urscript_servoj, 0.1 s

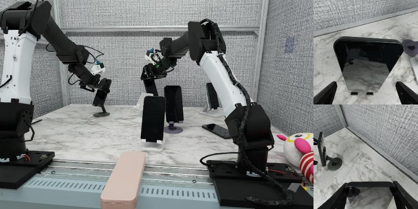R joints 24 137 126 -23 -23 -11, 571 21 191, 53 66 -52, 76 -65 -5, 73. L joints 1 109 77 -15 19 16, 502 257 130, 64 -32 -69, -40 -91 5, 98. Camera -438 -124 276, 97 10 -22, 10 -100 0
servoj([0.4174, 2.3903, 2.1992, -0.4094, -0.4040, -0.1937]) # right
rq_move(66) # right
servoj([0.0153, 1.8979, 1.3383, -0.2692, 0.3369, 0.2747]) # left
rq_move(1) # left

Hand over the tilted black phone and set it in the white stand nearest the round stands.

servoj([0.3529, 2.2602, 2.1295, -0.3430, -0.6046, -0.2756]) # right
rq_move(93) # right
servoj([0.0385, 1.7657, 1.2981, -0.2433, 0.4415, 0.3468]) # left
rq_move(0) # left
